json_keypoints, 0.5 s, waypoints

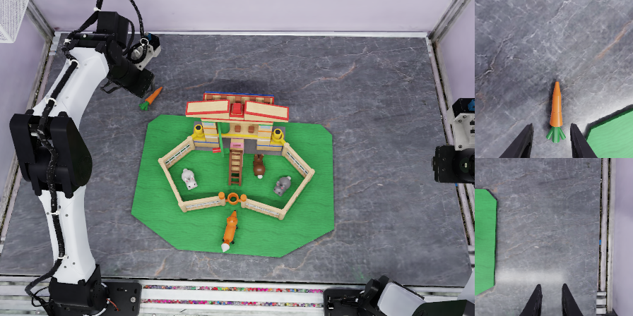R 268 -408 196, 40 1 -92, 0 -100 -1, 20. L 523 245 62, 27 -16 -95, -50 -87 0, 38. Camera -1 -28 863, 38 3 -93, 3 -100 -2
{"right": {"points": [219.9, -409.2, 305.6, 268.2, -388.3, 195.9, 268.3, -428.7, 195.7]}, "left": {"points": [490.1, 264.2, 175.3, 508.7, 219.5, 61.7, 537.5, 269.8, 61.5]}}

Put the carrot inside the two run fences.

{"right": {"points": [220.2, -409.2, 306.5, 268.8, -387.7, 196.9, 269.1, -429.3, 196.8]}, "left": {"points": [491.4, 257.8, 163.9, 507.5, 213.4, 49.7, 537.8, 263.9, 49.5]}}
